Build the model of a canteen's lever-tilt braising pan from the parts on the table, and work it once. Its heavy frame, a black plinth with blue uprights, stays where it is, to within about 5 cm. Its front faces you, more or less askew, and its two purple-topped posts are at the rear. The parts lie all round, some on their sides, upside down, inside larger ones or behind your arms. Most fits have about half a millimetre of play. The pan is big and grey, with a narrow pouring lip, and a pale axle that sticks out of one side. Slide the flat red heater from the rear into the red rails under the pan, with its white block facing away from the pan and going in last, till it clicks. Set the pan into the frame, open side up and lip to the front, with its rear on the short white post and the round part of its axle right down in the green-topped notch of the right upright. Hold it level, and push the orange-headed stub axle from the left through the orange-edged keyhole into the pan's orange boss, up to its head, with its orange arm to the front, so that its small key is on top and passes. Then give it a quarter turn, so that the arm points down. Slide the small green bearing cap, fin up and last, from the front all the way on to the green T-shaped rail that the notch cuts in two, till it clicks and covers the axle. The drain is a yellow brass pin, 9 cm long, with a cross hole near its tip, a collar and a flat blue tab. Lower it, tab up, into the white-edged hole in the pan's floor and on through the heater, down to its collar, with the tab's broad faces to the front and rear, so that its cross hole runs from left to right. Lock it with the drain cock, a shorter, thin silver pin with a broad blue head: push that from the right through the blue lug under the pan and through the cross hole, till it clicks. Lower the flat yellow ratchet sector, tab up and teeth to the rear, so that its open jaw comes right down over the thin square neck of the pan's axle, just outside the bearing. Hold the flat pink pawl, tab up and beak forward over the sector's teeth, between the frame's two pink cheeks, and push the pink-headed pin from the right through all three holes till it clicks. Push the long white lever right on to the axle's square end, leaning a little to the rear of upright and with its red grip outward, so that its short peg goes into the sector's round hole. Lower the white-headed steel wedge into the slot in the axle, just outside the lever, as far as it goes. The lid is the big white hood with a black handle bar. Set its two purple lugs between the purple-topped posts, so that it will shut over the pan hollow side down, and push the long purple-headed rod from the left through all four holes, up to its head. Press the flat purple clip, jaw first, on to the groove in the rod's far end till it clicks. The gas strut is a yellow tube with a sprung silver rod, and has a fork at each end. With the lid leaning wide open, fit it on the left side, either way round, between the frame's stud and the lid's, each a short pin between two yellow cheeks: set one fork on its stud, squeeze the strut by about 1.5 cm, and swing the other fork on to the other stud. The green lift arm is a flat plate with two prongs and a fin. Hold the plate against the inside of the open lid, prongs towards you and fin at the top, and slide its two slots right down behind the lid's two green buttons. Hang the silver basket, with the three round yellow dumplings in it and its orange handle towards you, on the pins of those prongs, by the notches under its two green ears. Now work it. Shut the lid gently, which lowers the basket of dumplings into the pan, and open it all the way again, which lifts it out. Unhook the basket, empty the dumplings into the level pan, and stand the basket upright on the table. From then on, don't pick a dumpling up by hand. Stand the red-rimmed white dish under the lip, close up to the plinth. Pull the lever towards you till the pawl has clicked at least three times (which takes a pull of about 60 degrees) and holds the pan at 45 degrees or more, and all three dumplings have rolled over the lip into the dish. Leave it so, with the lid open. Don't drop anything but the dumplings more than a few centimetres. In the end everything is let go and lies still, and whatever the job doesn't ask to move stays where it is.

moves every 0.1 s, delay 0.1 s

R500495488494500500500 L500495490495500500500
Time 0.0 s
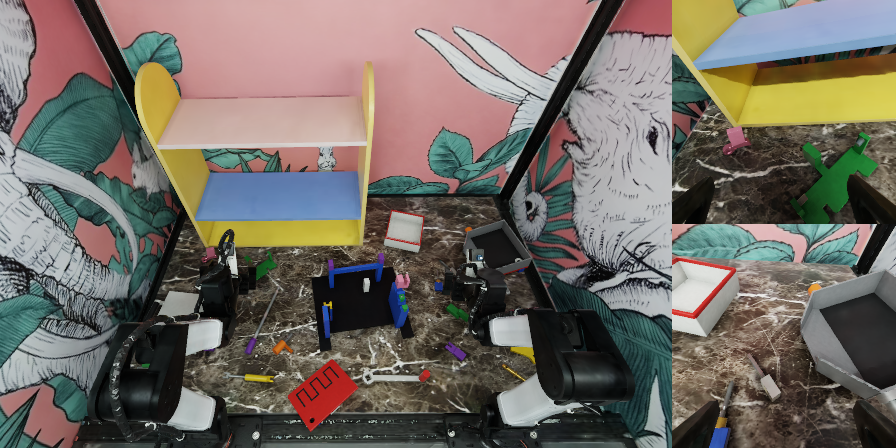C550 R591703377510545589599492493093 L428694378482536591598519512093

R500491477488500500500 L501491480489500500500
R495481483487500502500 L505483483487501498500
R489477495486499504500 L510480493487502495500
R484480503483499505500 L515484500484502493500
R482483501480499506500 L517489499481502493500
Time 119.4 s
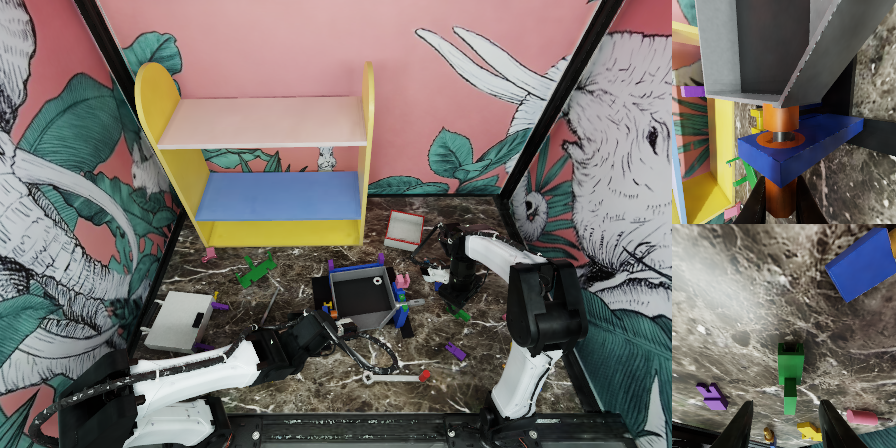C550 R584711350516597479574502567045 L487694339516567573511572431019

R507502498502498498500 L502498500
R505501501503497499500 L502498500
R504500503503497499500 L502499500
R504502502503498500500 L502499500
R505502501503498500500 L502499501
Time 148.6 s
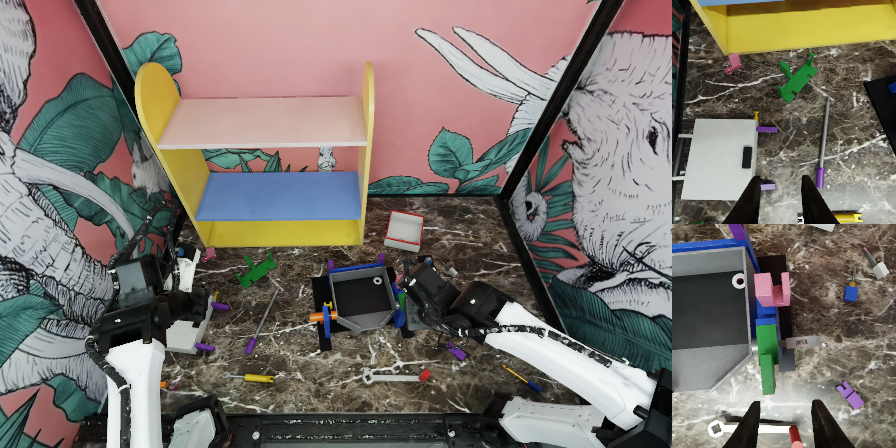C550 R551678337499588548600502499035 L426666340506577564600500491028

R534491502494527508500
R530490501495526510500
R529497498496526511500
R529505496496526511500
R528511492495526510500
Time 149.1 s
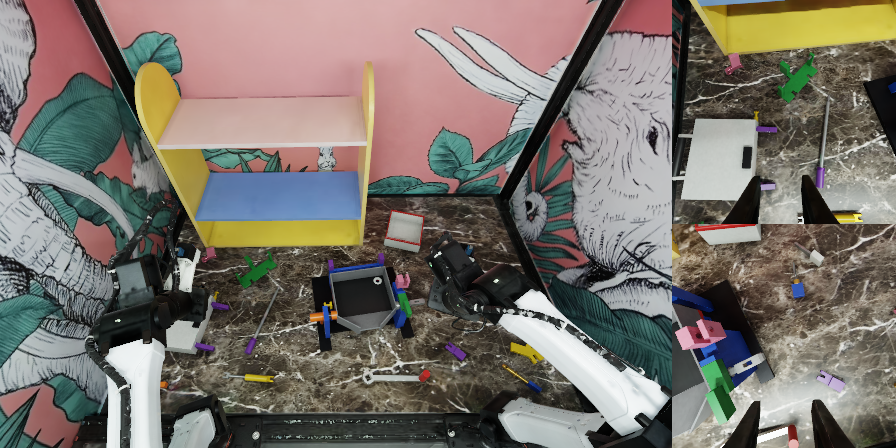C550 R564674341507590544594509467035 L426666340506577564600500491028

R528517490494526510500
R527521488493526510500
R527521487494526510500
R525520486495526510500
R524519486495526510500
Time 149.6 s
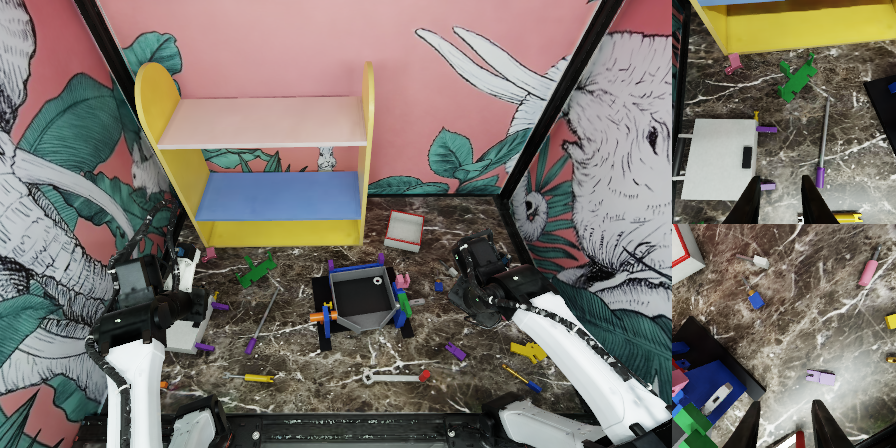C550 R578678339513592537573517433035 L426666340506577564600500491028

R522519485496526510500
R522519484496526510500
R520519483496526510500
R520518483497527510500
R518519482497526510500
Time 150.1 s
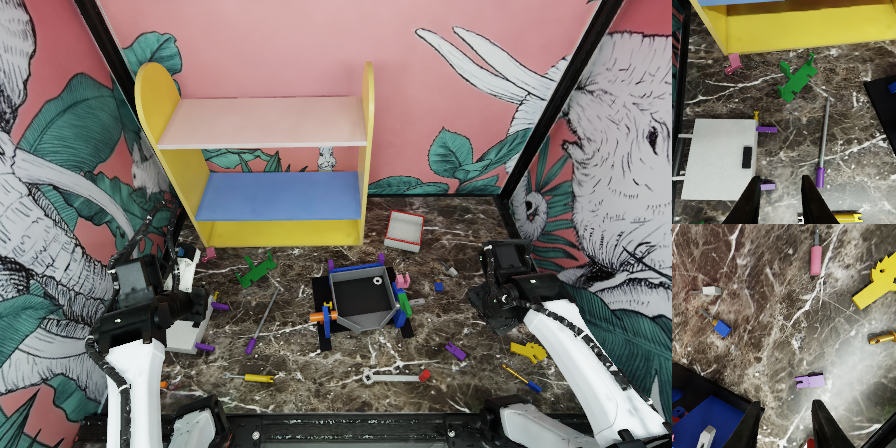C550 R589683336516594530544520412035 L426666340506577564600500491028

R517519481497526510500
R515518481498526510500
R514518481498527510500
R513519480498527510500
R512520480498527510500
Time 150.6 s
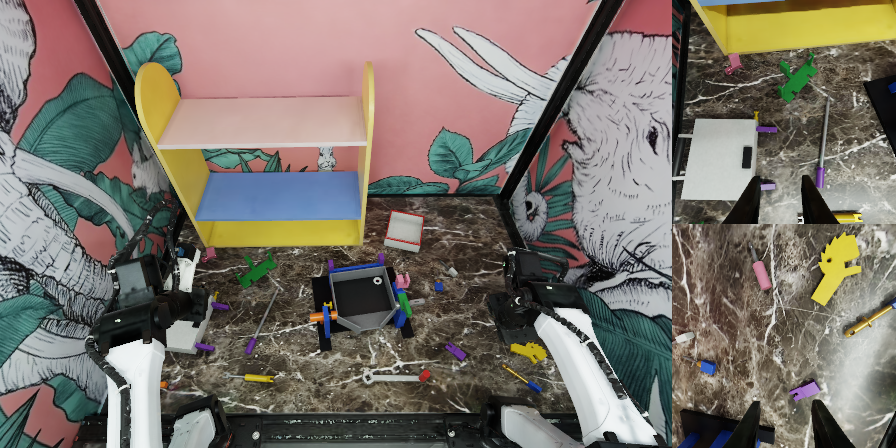C550 R598687330517596523509521403035 L426666340506577564600500491028

R511522479498527510500
R510522479498527510500
R509522479499527510500
R508522480499526510500
R506522480499526510500
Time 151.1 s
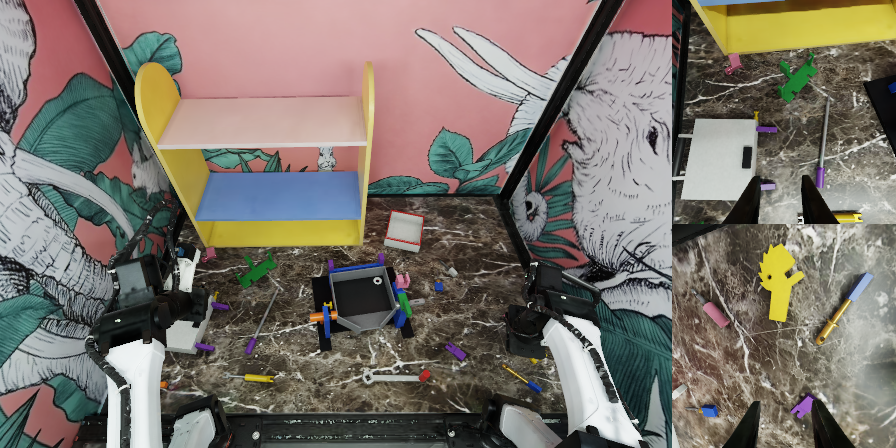C550 R605694322515598515472519406035 L426666340506577564600500491028

R505522480499526509500
R503522479499526509500
R502520479499523508500
R499516484499517507500
R497516490500511506500
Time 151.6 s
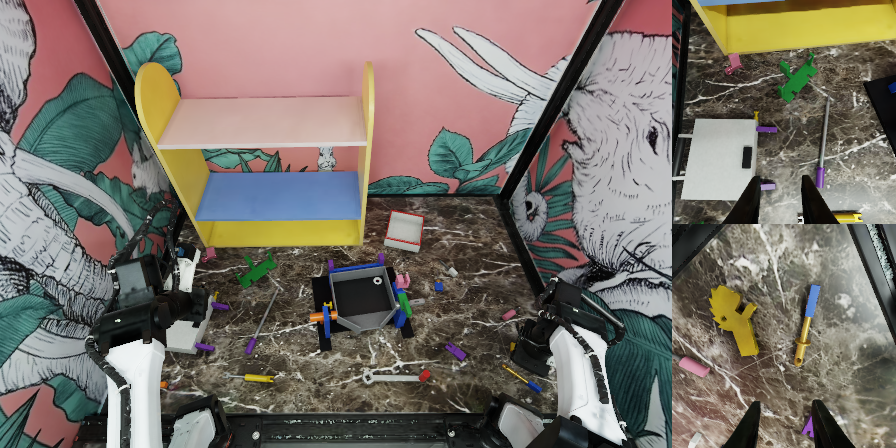C550 R609699315512599509443514419035 L426666340506577564600500491028

R495518494500507505500
R495519495499505504500
R495518495499504504500
R496517496499503504500
R496517495499503504500
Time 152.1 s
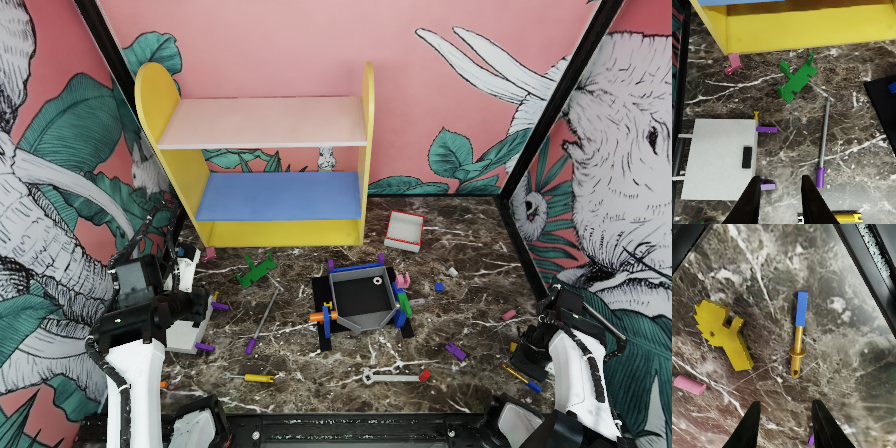C550 R610703315512599509439515422035 L426666340506577564600500491028

R495517495499503504500
R494515495499503504500
R494512495499502504500
R494510496499502504500
R494509495498502504500
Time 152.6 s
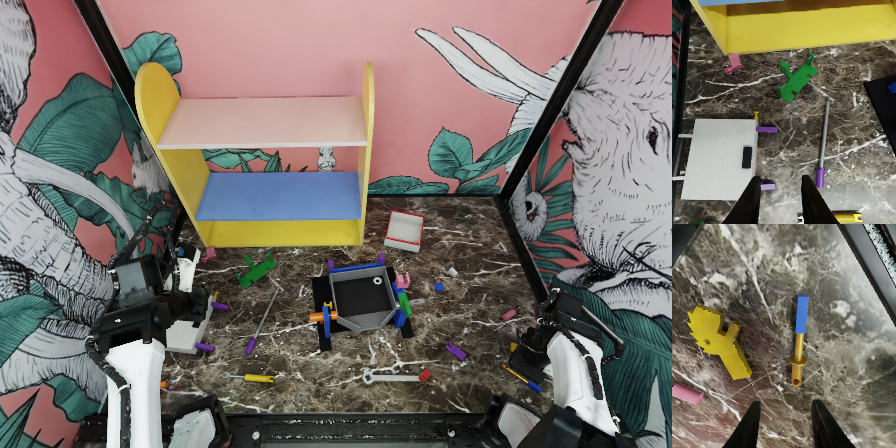C550 R610705315512599510437515423035 L426666340506577564600500491028

R493509495498501504500
R493509494498501504500
R494507495499501503500
R496504497
R498502499
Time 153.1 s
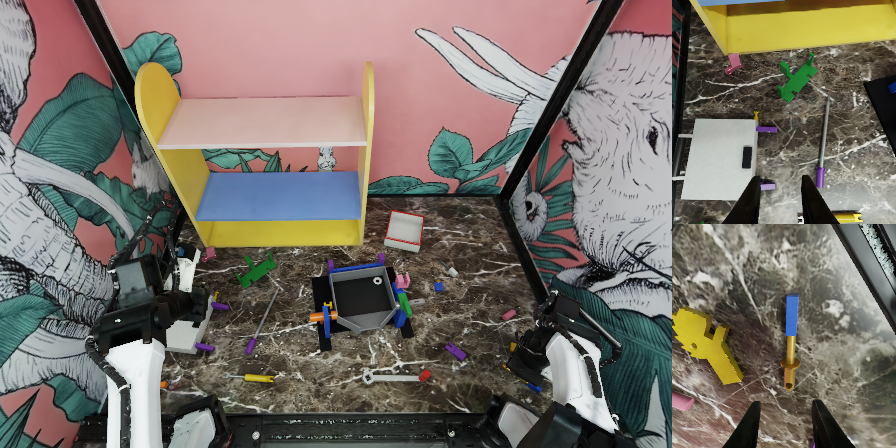C550 R609708314509599508436512424035 L426666340506577564600500491028

hold
hold
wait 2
R500491501496500504500
R500483502493500508500
R501486503493500508500
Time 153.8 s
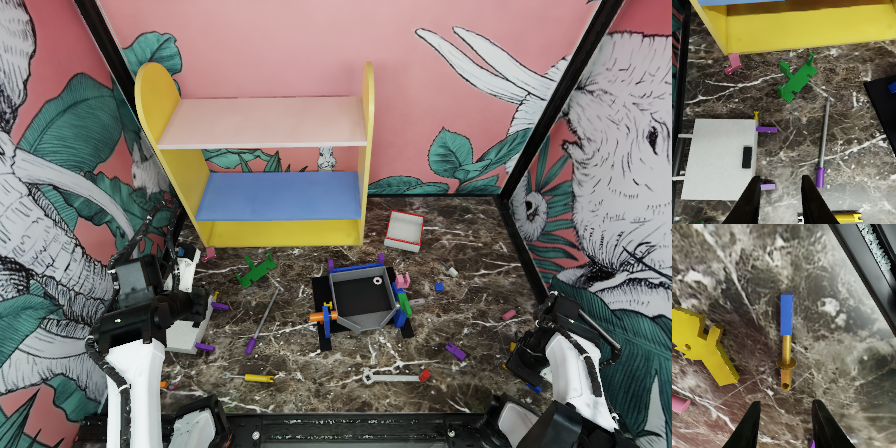C550 R609707313507599507435510424035 L426666340506577564600500491028

R500494502495499505500
R496504497496498504500
R496505497497498503500
R497508497497498503500
R497508498498498503500
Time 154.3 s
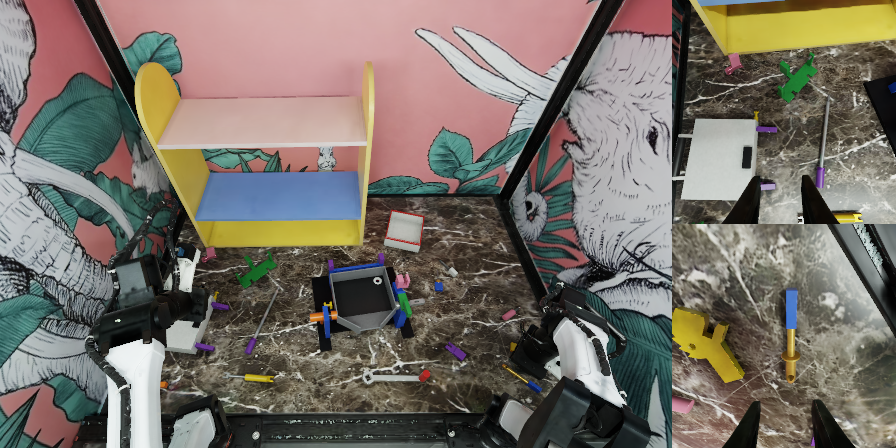C550 R609706315502600502434503425035 L426666340506577564600500491028

R498505499498498502500
R499502500
hold
hold
hold
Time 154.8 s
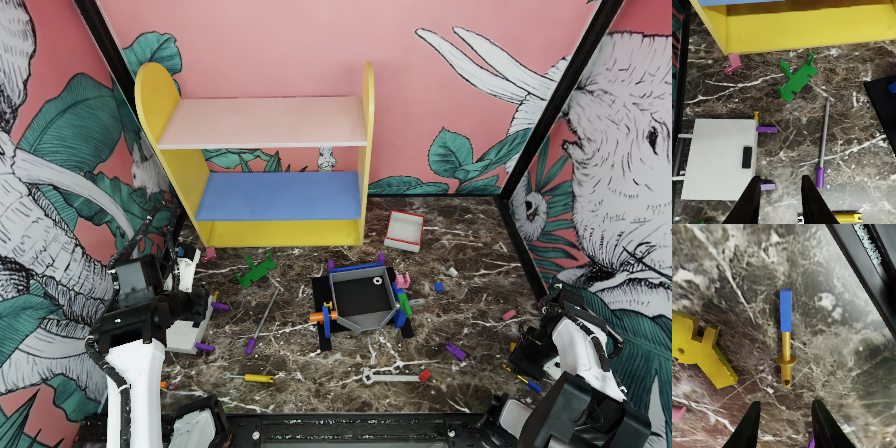C550 R609707314500600501434501425035 L426666340506577564600500491028

hold
hold
hold
hold
R500507500
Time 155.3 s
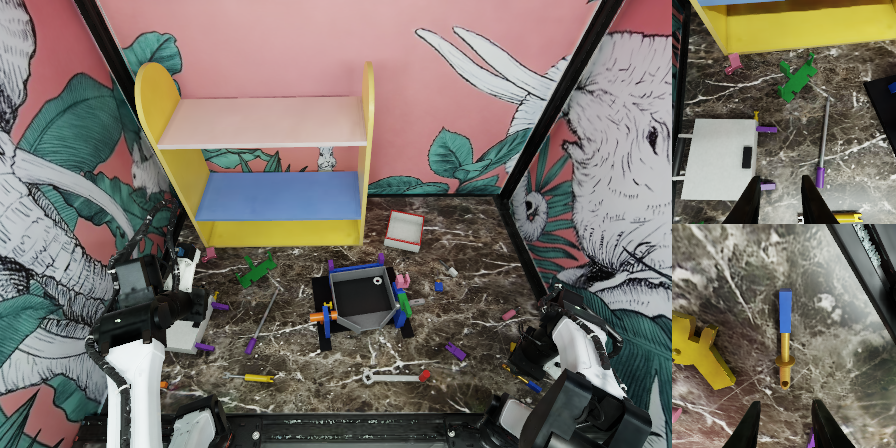C550 R609708314500600500435500424035 L426666340506577564600500491028

R500514500500499500500
R500518500
R500519500
R501512502
R501510503
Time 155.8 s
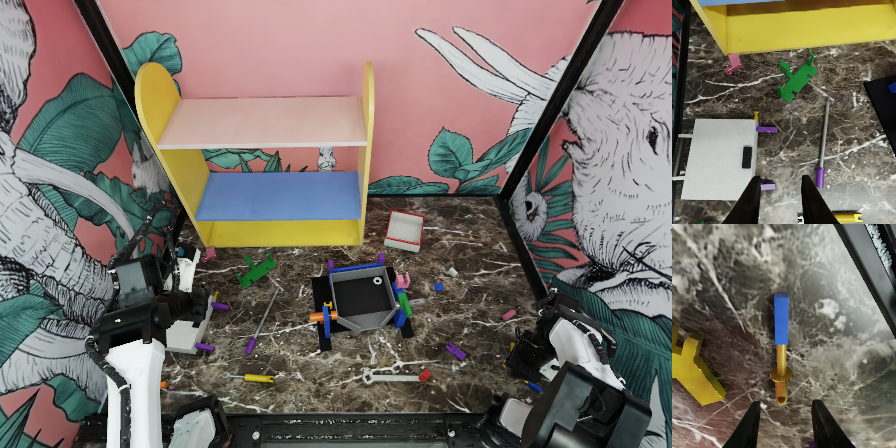C550 R608713314499600499435499424035 L426666340506577564600500491028

R501509502
R500511501
R499512500
R500512500
R500510500
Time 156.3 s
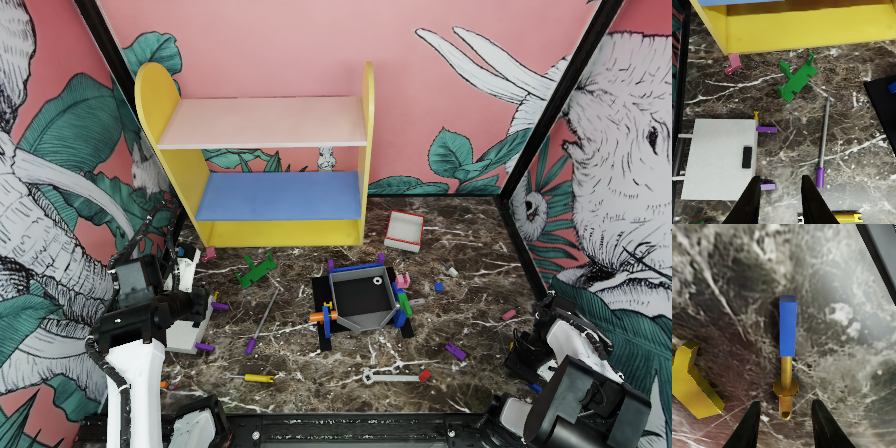C550 R609716314499600500435499424035 L426666340506577564600500491028

R500507501
R500504501
R499503500
R499503499
R498503498
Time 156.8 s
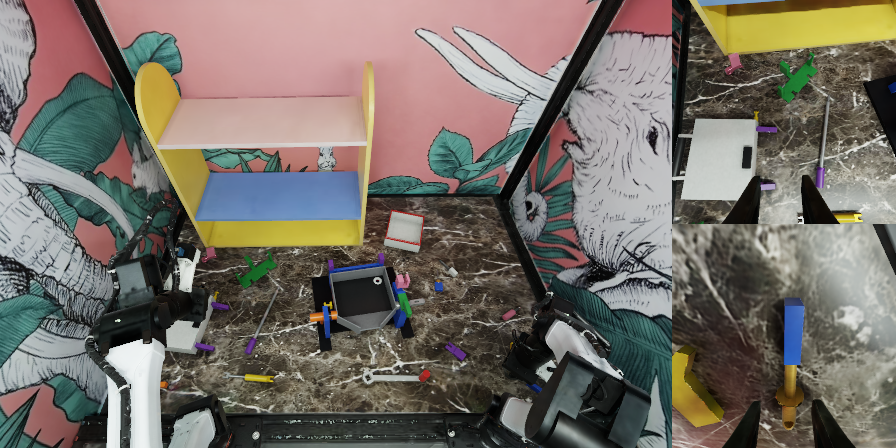C550 R609717315500600500435500424035 L426666340506577564600500491028

R498502499
hold
hold
hold
hold
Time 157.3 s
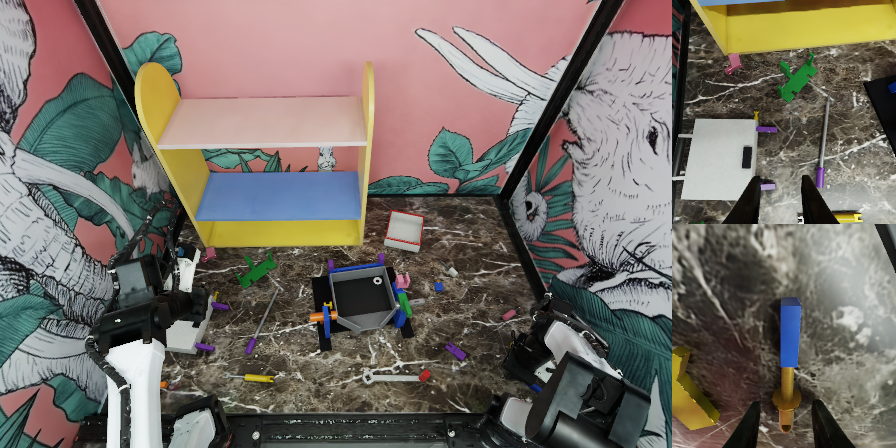C550 R609718314500600500436500423035 L426666340506577564600500491028

R500500499500500499465
R500500499500500499465
R500500500500500499486
R500500500500500499491
R501500499500500500491
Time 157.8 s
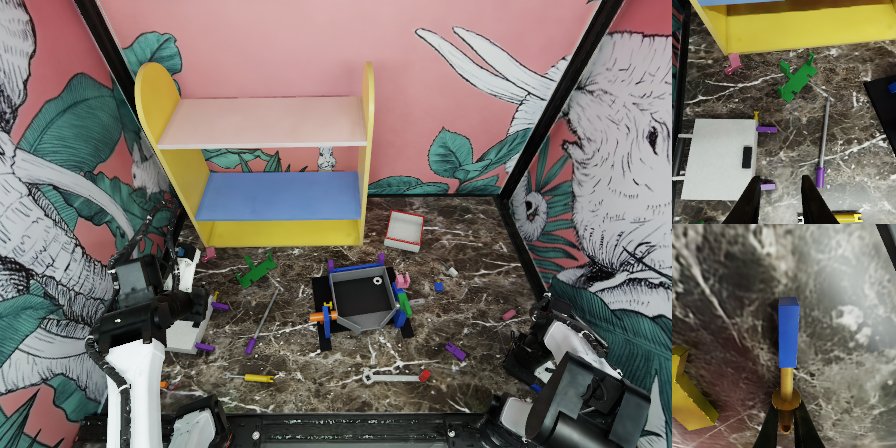C550 R608718314500600500436500423010 L426666340506577564600500491028

R501500499501500500491
hold
hold
hold
hold
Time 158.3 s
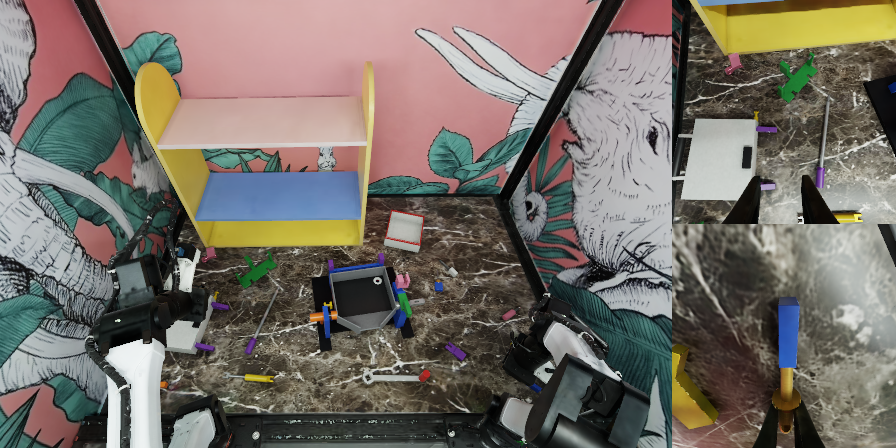C550 R608718314500600501436501423010 L426666340506577564600500491028

hold
hold
hold
hold
R498496497498500501491 L512494504499509499500
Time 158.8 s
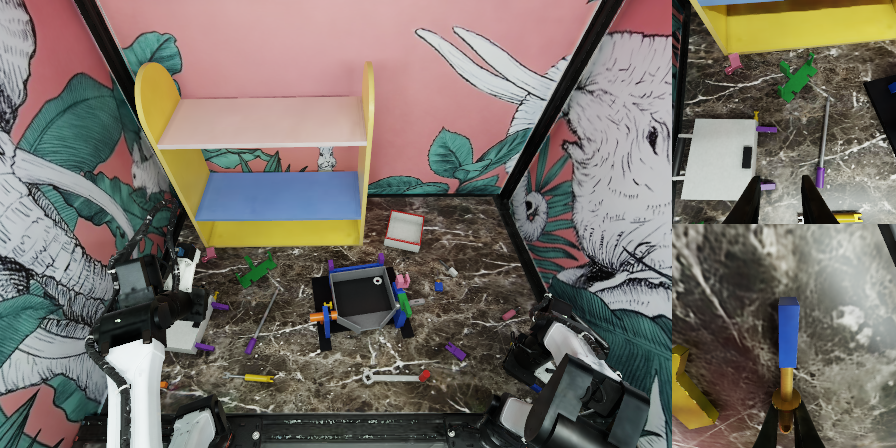C550 R608718314500600501436501423010 L426666340506577564600500491028

R496492495497500501491 L524488508497517498500
R497482497498500501491 L534479514497524497500
R500471501500500500491 L539474518498528497500
R499469512505492499491 L540475516498528496500
R494474518508485501491 L541476513498528496500
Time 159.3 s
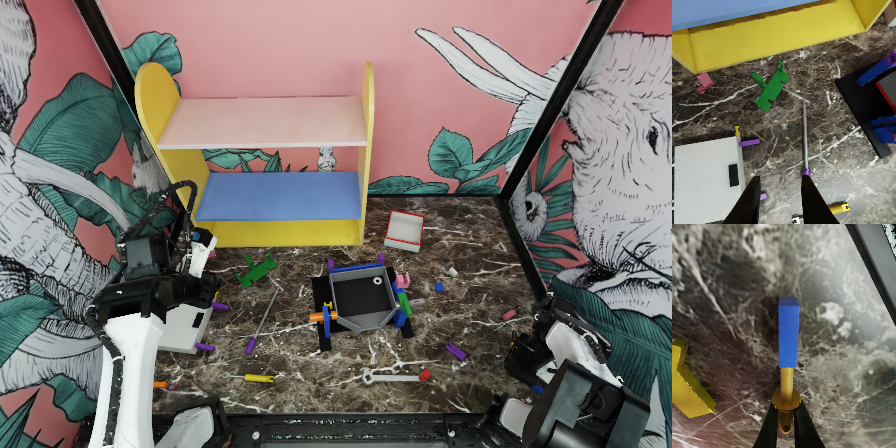C550 R608714314499600500437500423010 L435661346522579558595497469028

R491484513505485502491 L531482507499521497500
R488487516507482502491 L533484506499521497500
R488485522509479501491 L535485506498522497500
R491486520509483501491 L529486506499518497500
R491484523511481500491 L531486506499519496500
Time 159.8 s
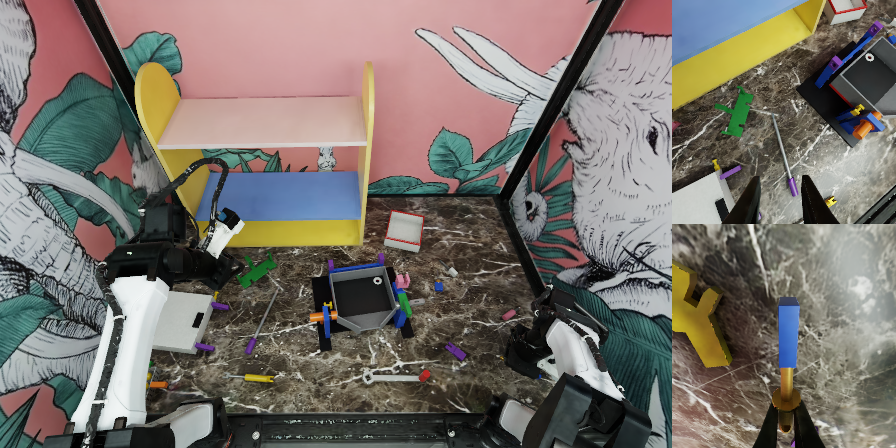C550 R604709319496600508455506411010 L450653353541578547581493442028

R489484525512479500491 L535486504498521496500
R491485523511483500491 L530487503499518496500
R490484526512481499491 L534488504499520495500
R489483527514479499491 L536489501498521495500
R490484524512482499491 L530489502499518496500
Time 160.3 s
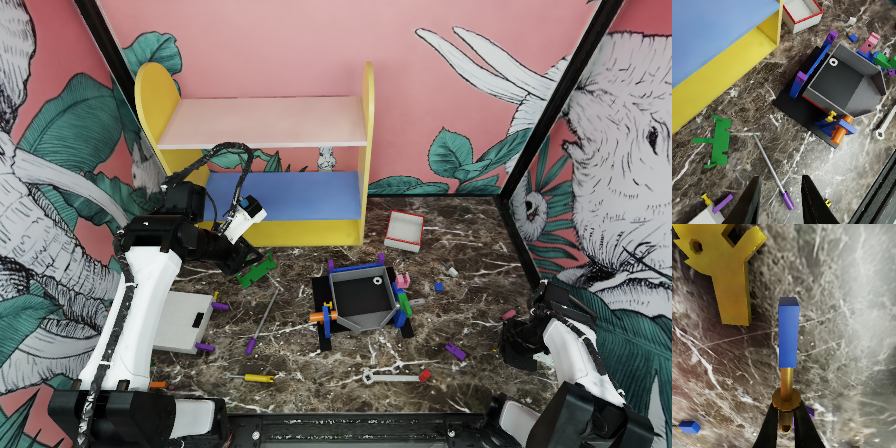C550 R600707323492599515475512404010 L460649356553577536566490426028

R489482526514481499491 L535490500499519495500
R487481527514480499491 L537491498498520495500
R489482524513483499491 L532491498498517495500
R488480525514481499491 L537492498498519494500
R486479526515480499491 L538493496497520494500
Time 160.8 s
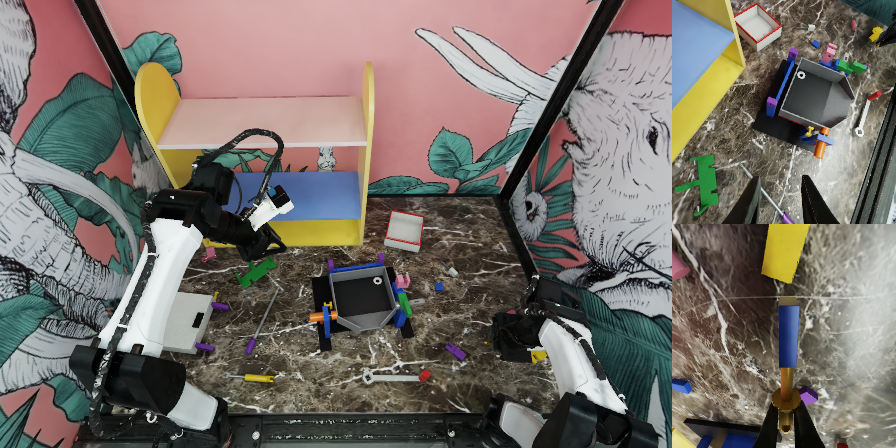C550 R595705327487597522495521402010 L473646358562575523548487413028

R487481524514482499491 L532493496498517495500
R486479524515481499491 L537494494497519494500
R485478524516480499491 L539495491497520494500
R486479523515483499491 L534494492497518494500
R485478523516482499491 L538497489497519493500
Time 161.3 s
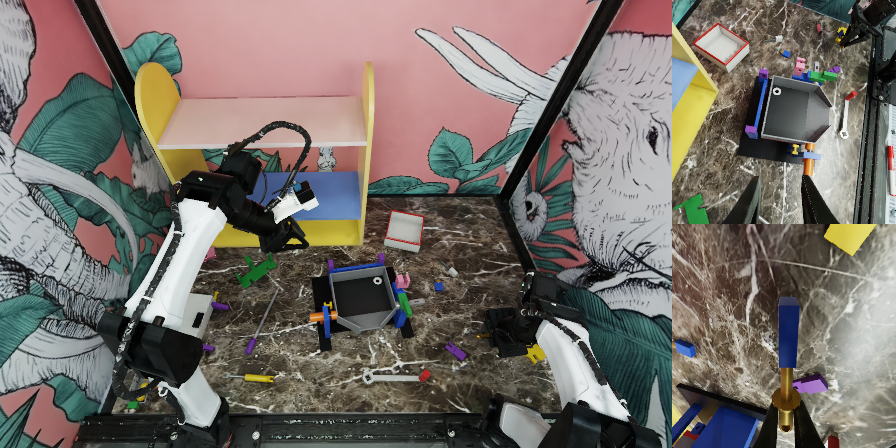C550 R591702331481594528514530406010 L486644359569572510528486405028

R483477523516481499491 L538498487496520493500
R485478522515482499491 L534497489496517493500
R483476522516481499491 L539500488496518494500
R482475522517481499491 L539503488496517494500
R483476521516482499491 L536502489497515495500
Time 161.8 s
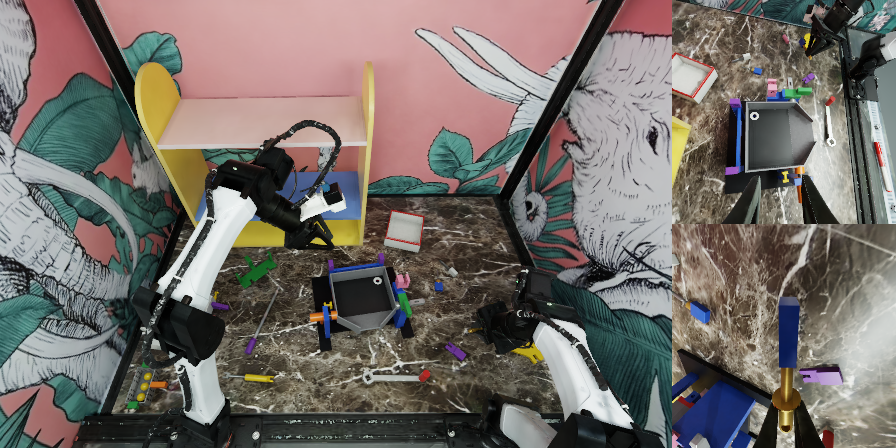C550 R585699334475591533534540415010 L501644357573567492504484401028

R482474521517481499491 L535508487496512495500
R482474521517481500491 L530512486496509496500
R482474520517482500491 L526512488497507496500
R480473519518482500491 L518509492497504497500
R480473518518482500491 L510503497497502497500
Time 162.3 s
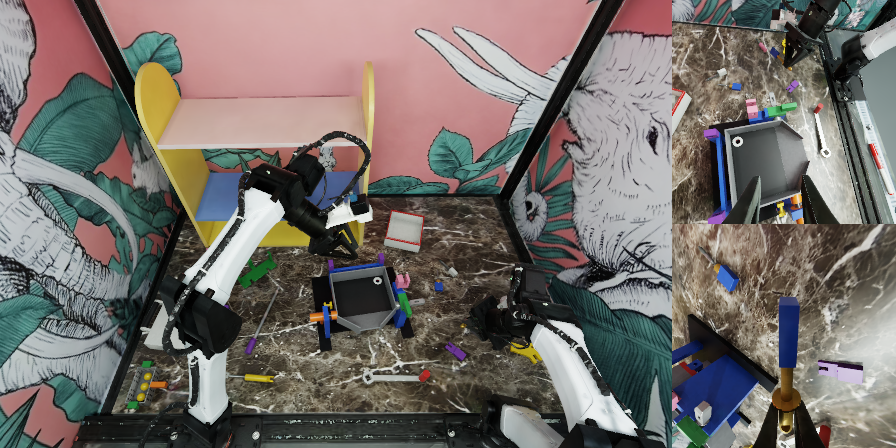C550 R580696336468588536549548427010 L512647353574565483492483402028

R480473518517482500491 L505500499497501498500
R486476517514487500491 L504501498497501498500
R487477517514488501491 L503501498497501498500
R488477516513489501491 L503501498497501498500
R486477515513489501491 L503501498497501499500
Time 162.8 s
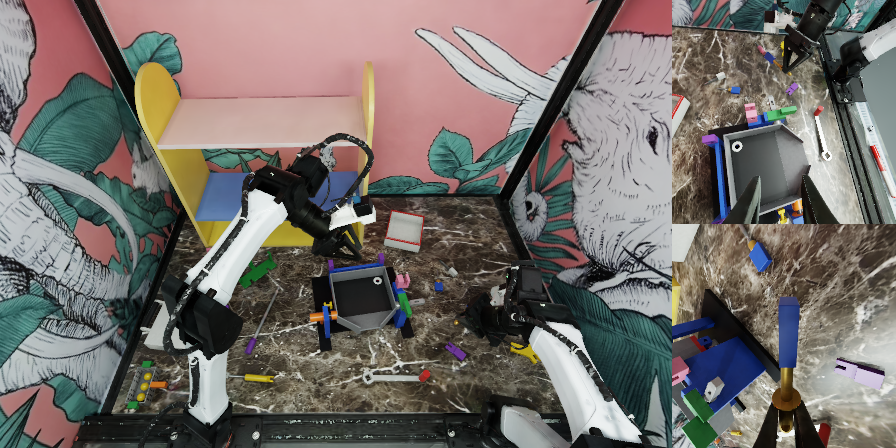C550 R575693338462584539560554441010 L513647353575564482491483402028

R486477515513489501491 L502502499497500500500
R486477515514489501491 L501503499
R487477515514489501491
R489477515513491501491
R491479514511494501491 L500499498
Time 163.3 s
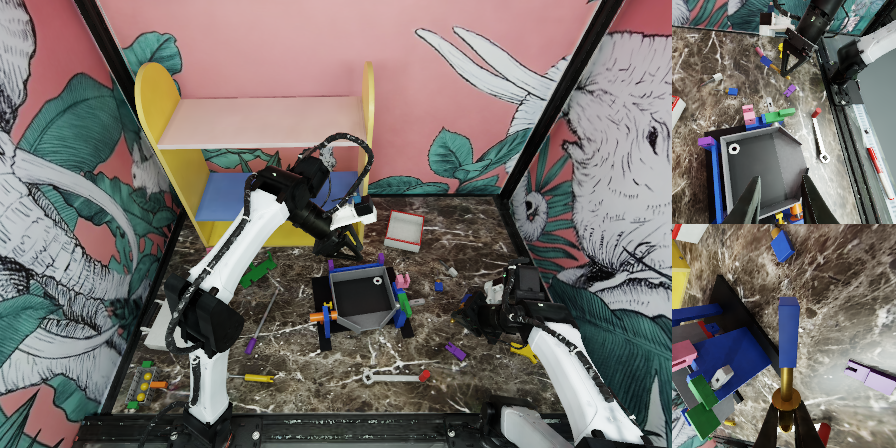C550 R572691338459582540565557450010 L514648353575563481491481402028

R493480514510495501491
R493480514509496502491
R494481514509497502491
R494481513509497502491
R495485511508497501491
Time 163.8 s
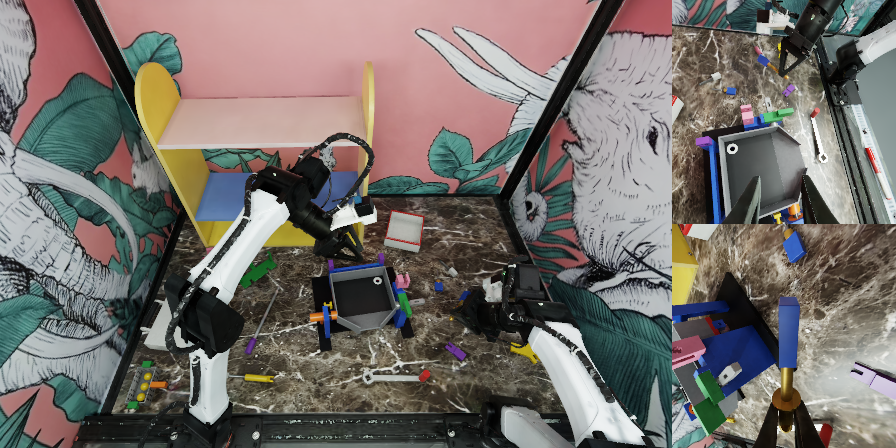C550 R571689339457581541566559453010 L514648353575563480491480402028

R496490507505498501491
R498495503
R499498501
hold
hold
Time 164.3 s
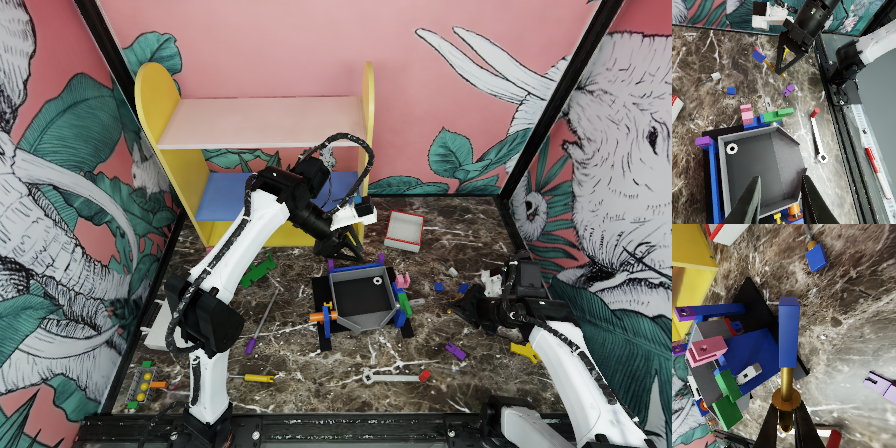C550 R570686342455578545566562458010 L514648353575564480491480402028

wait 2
R493496501504493499491
R486491503508486499491
R479487505512480499491
R477485507514478500491
R476485507515477500491
R476487507514476500491
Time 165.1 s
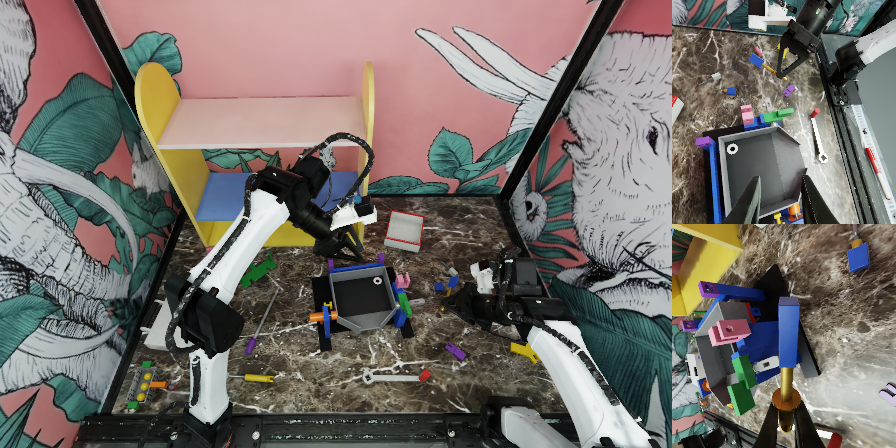C550 R564682343448573544573565479010 L514648353575563480491480402028

R476487507515476500491
R476487508516476500491
R476487508518476501491
R477487509518476501491
R477489509519477501491
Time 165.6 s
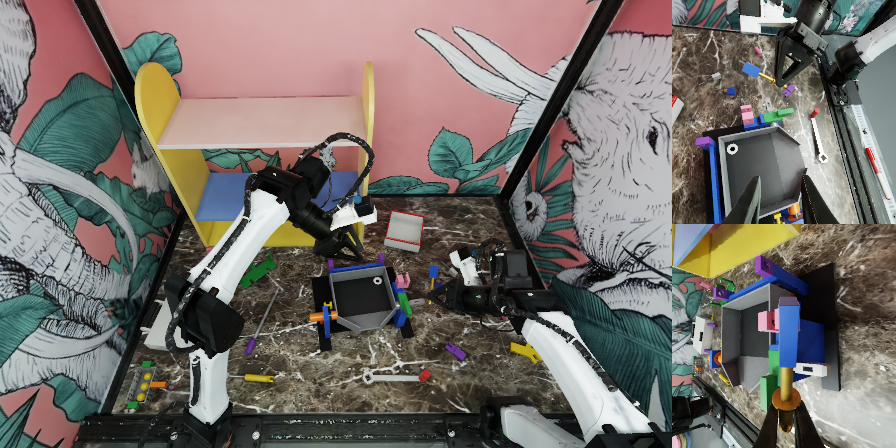C550 R554677345434564539573566517010 L514648353575563480491480402028

R477490510520477502491
R477491509520478502491
R478492509520478502491
R478493508520478502491
R478492507520478503491
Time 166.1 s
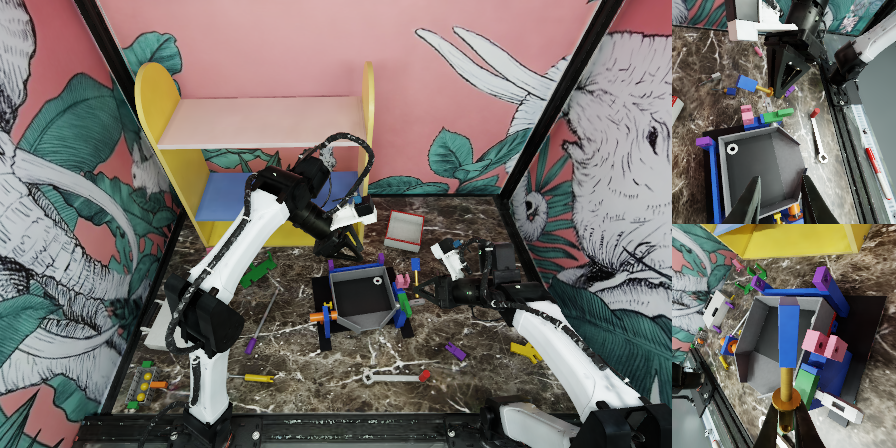C550 R546675348423555533563559550010 L514648353575563480491480402028

R477491506520478503491
R476490504520478503491
R475490503521478503491
R476491502520478504491
R476492501520479504491
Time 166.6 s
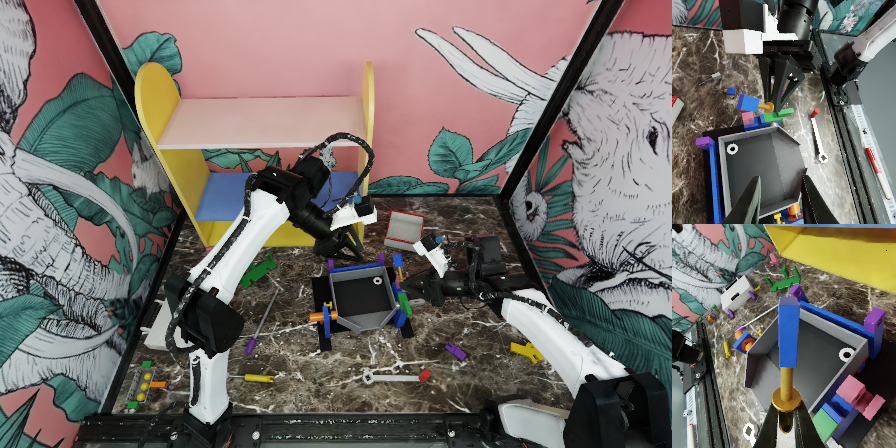C550 R538672349415546524547547575010 L514648353575563480491480402028

R477492500519480505491
R483494499514485504490
R485495499512487504491
R487497499510488504491
R486499499508488503491
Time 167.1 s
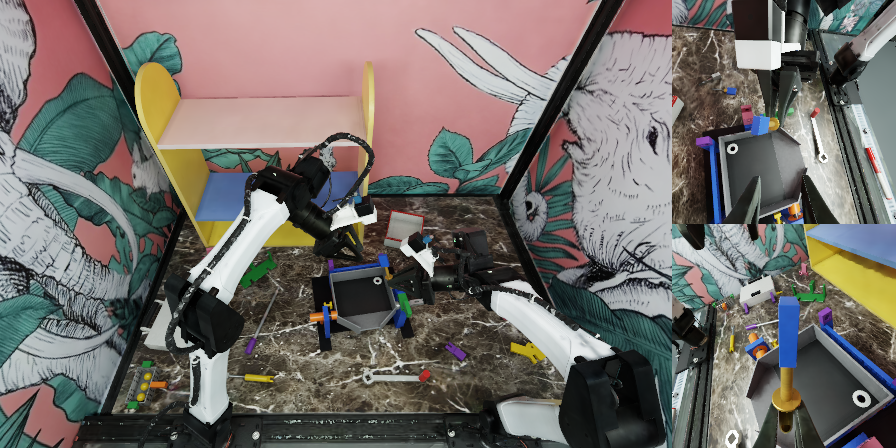C550 R531669349409539515528531591010 L514648353575564480491480402028

R490500499505491503491
R491501499504492502491
R492501498504493503490
R490501498504492503490
R490502498504492503491
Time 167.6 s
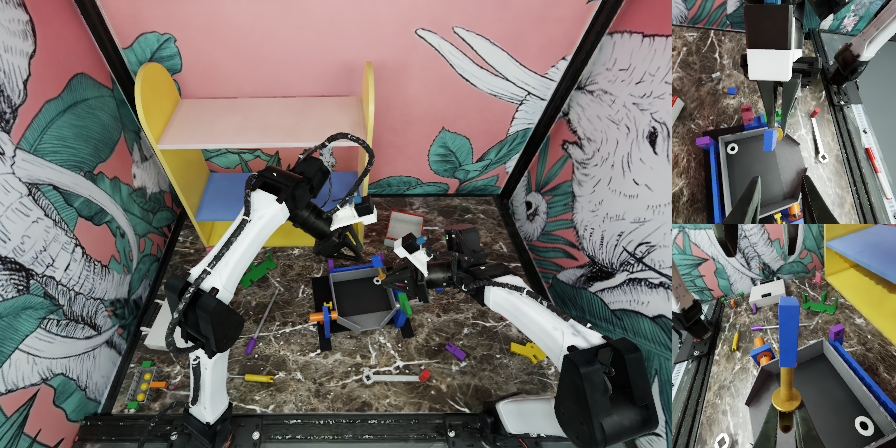C550 R527668349407536509518523596010 L514648353575564480491480402028

R491502499504493502490
R494502499502495502490
R497503500500497501491
R498503500
R499504500497498501491
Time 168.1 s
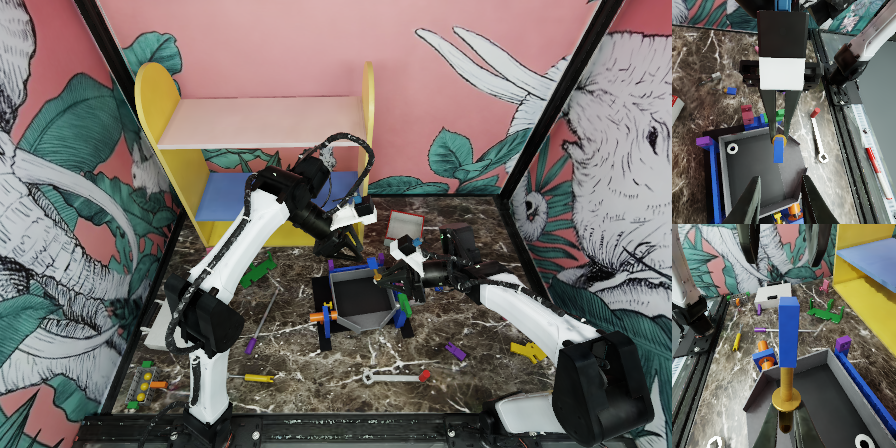C550 R525667348406534506512517598010 L514648353575564480491480402028

R499505499497498501491
R499505499497499500490
R500503499
hold
hold
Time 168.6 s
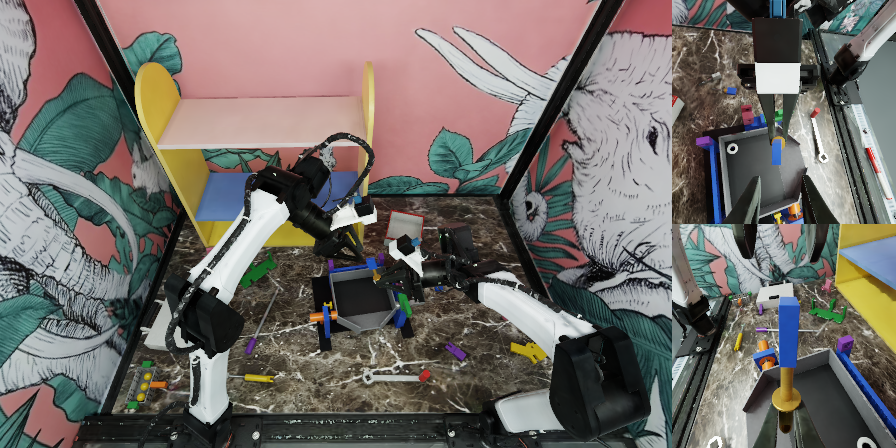C550 R524668348406533504510518598010 L514648353575564480491481402028

L505505499501501500500
L509509499501502500500
L512513499
L511516499500502500500
L507514501
L506511502
L506510501
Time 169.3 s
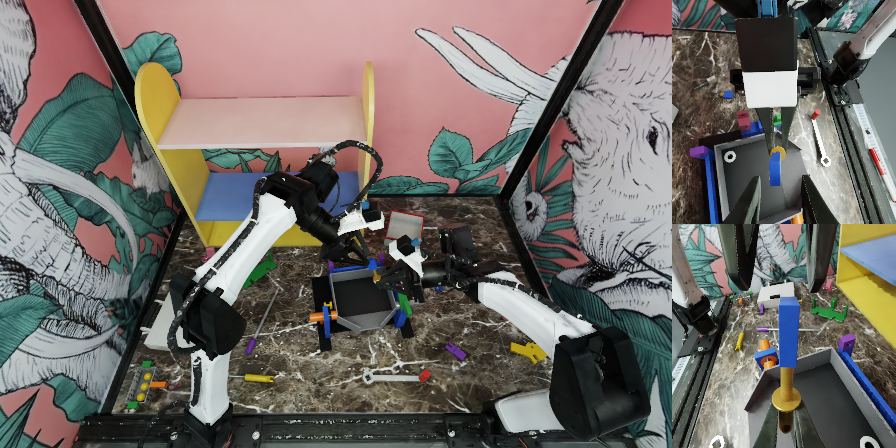C550 R524668348406533503510519598010 L518650352574563479488482402028

L507513500
L507513499
L506511499
L504507500
L502504500
